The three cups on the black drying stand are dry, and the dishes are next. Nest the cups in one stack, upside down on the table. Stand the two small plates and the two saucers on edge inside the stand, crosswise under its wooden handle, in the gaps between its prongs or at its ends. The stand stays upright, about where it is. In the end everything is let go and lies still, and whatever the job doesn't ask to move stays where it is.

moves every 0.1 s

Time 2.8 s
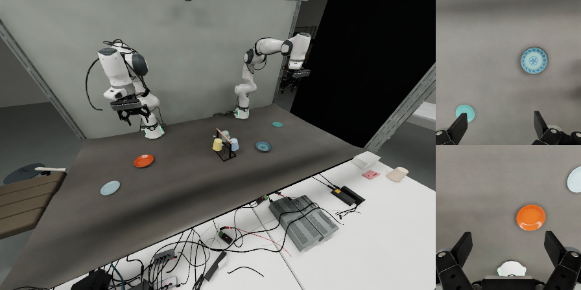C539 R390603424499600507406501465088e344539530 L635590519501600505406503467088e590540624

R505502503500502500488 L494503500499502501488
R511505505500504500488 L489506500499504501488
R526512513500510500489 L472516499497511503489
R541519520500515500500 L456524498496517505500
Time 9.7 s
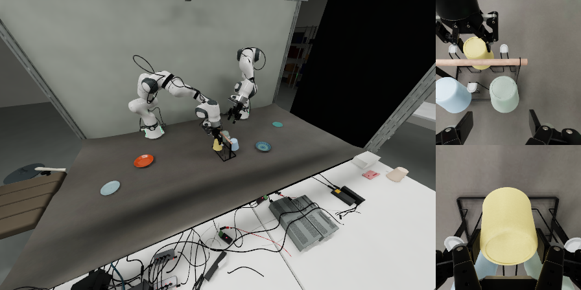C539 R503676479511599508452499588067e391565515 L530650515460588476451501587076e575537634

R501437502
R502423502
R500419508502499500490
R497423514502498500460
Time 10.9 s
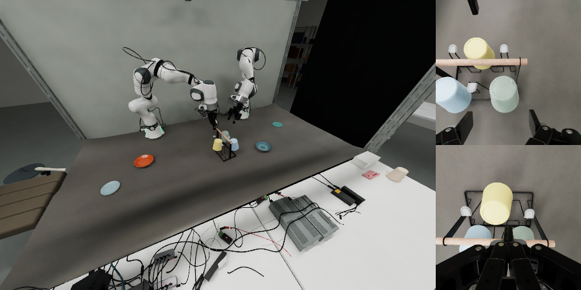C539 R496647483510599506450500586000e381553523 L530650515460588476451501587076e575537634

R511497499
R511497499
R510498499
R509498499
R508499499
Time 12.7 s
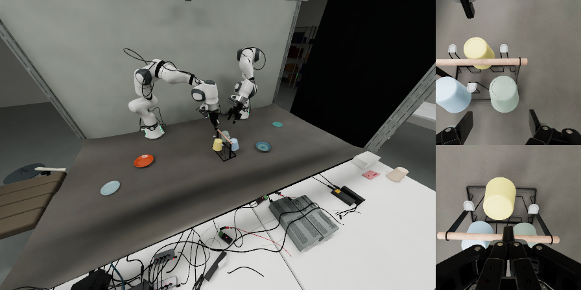C539 R499647483511599506449500586008e382554522 L530650515459588476451501587076e575537634

R499501499500500500540
R499503499500500500540
R500510497501501500540
R501517495501501501535
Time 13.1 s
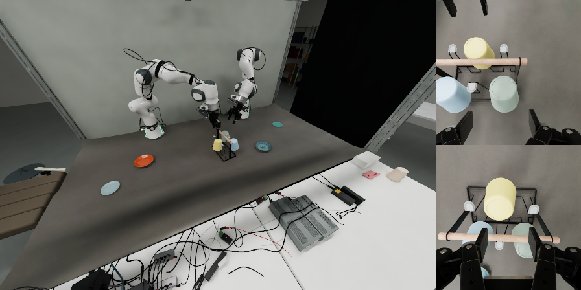C539 R499647482511599506449500586061e382555522 L530650515459588476451501587076e575537634

R502525493501501501522
R504532491501502500509
R506535489
R508535488501502499500
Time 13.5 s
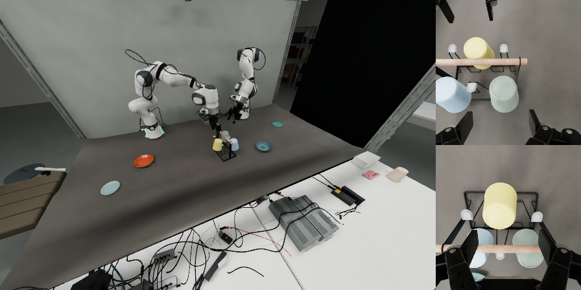C539 R498654481509599508450498587076e384557520 L530650515459588476451501587076e575537634

R508536489
R509536490
R511538493
R511541496
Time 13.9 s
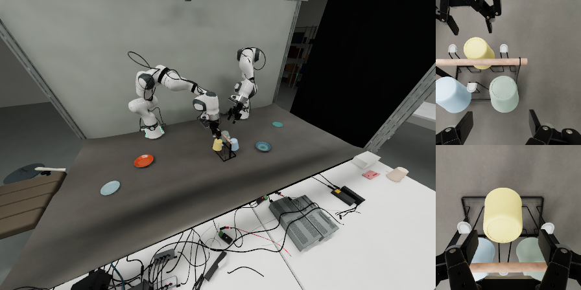C539 R499664479509599509451496587076e387561517 L530650515459588476451501587076e575537634

R511542498
R511543500
R509536500
R508528501
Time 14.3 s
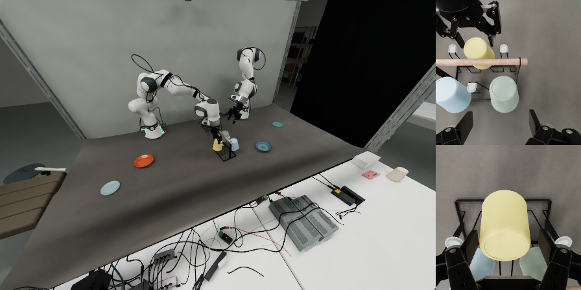C539 R500675479509599510451496587076e391565515 L530650515459588476451501587076e575537634

R506517500
R505509499
R505504498
R505503498
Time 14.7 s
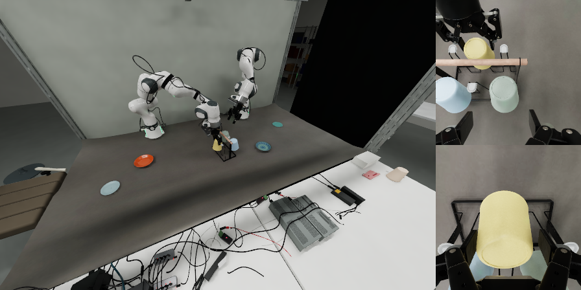C539 R501677479509599510451496587076e392566515 L530649515459588476451501587076e575537634

R504503498
R503503499
R502504499
R500503499
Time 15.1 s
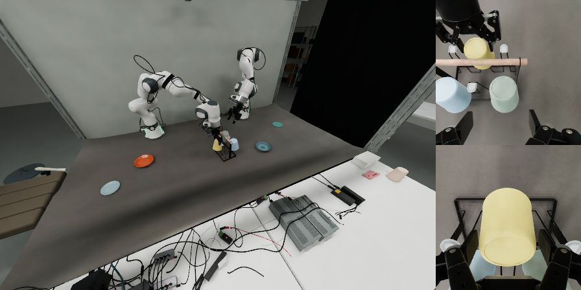C539 R502677479510599508451498587076e392566515 L530649515459588476451501587076e575537634

R499503499
R499502499
hold
hold
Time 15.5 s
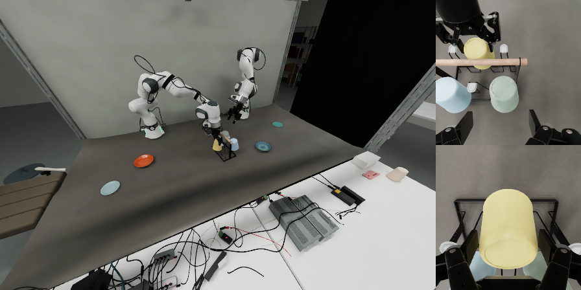C539 R502678479510599508451498587076e392566515 L530649515459588476451501587076e575537634

hold
hold
R499499500501501500460
R499499500501501500460
R499499500501501500460
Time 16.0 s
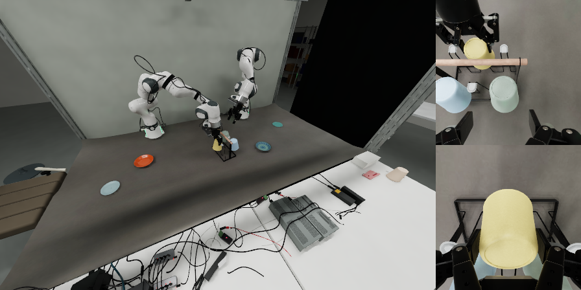C539 R502678479510599508451498587068e392566515 L530649515459588476451501587076e575537634

R499500501501501500460
R499500501501501500460
R499499501501501500460
R499500501
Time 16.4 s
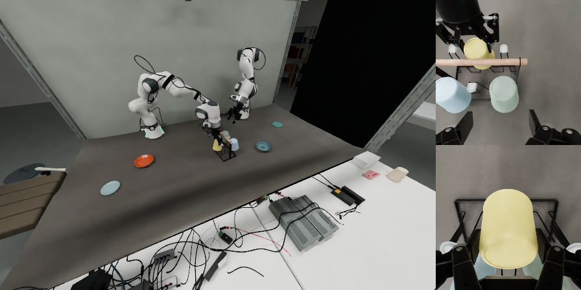C539 R502678479510599508451498587068e392566515 L530649515459588476451501587076e575537634

hold
R499494501
R499489501
R500472501
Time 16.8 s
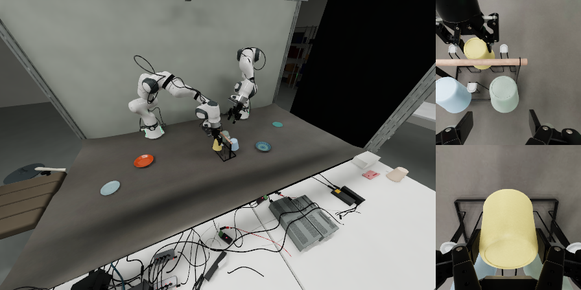C539 R502678479510599508452498587068e392566516 L530649515459588476451501587076e575537634

R501456501
R501436502
R501422504
R496420511501498500490
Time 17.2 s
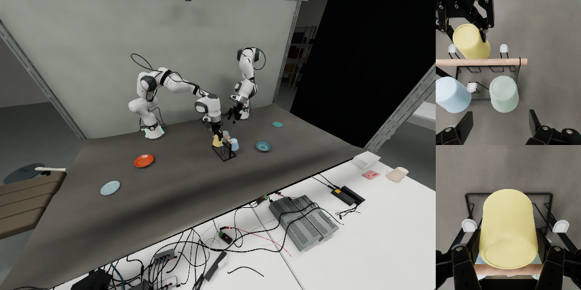C539 R503663478510599508452498587068e389562517 L530649515459588476451501587076e575537634

R491424518502497500490
R477440534503494499490
R464453547504491499490
R453466560504488498490 L498504499
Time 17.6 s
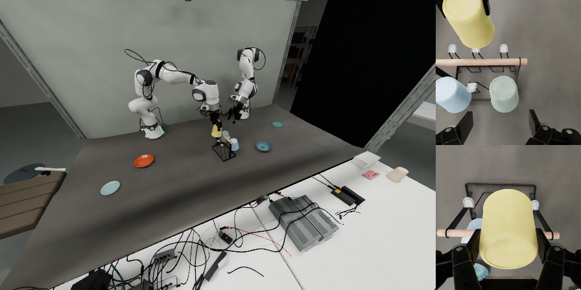C539 R499645485511599509448498585068e382554523 L530650515459588476451501587076e575537634

R444472568504486498490 L497508497
R445475575504484497490 L492520494
R449476577503484496490 L486530490
R460483579503484495490 L480542484
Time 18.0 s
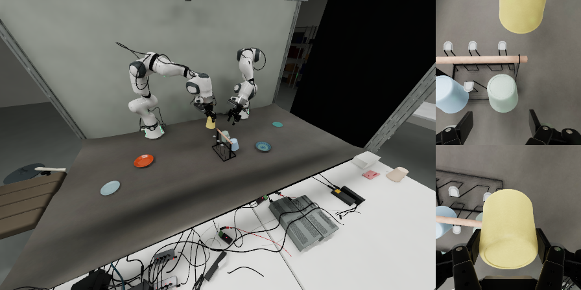C539 R487638506510598516436494577068e369545532 L529654515460589478452500587076e574538630

R470490580503484494490 L475550481
R482505578502484494490 L473551480
R492517576502485494490 L474548481
R501533568502486494490 L476540483
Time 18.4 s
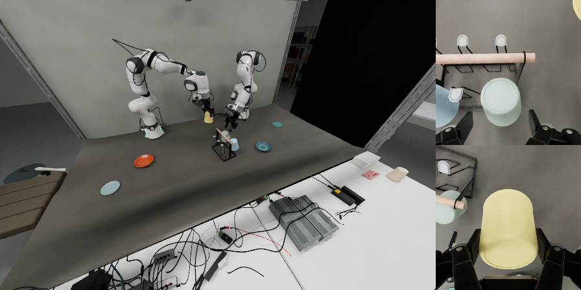C539 R482640529511598519425496566068e362541540 L523669511459589478452499588076e572542617

R506545560503488495490 L479533485
R511557550503490495490 L484522488
R516566543503491496490 L487515491
R520572540503491496490 L491507494
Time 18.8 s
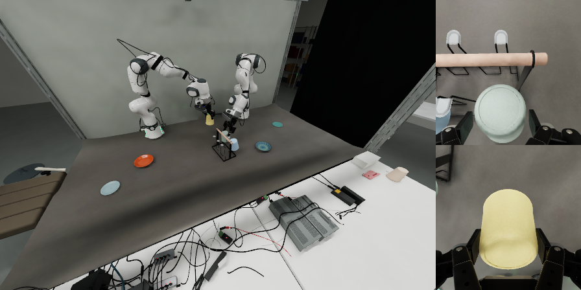C539 R484656544513597521420498559068e367543540 L519677508459589479452499588076e570546609

R522575540504491497490 L493501496
R522574537503492497490 L495499498
R521571533502492497490 L496498499
R517563524501493497490 L496498499
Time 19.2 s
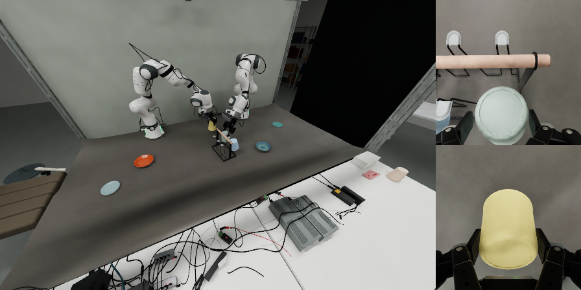C539 R488679555514596525417497555068e380549536 L519677507459589478452499588076e570547608

R515556517500494498490 L496498499
R513541509499495498490 L496499500
R512530503499496498490 L498500501
R512517500499497498490 L500501502
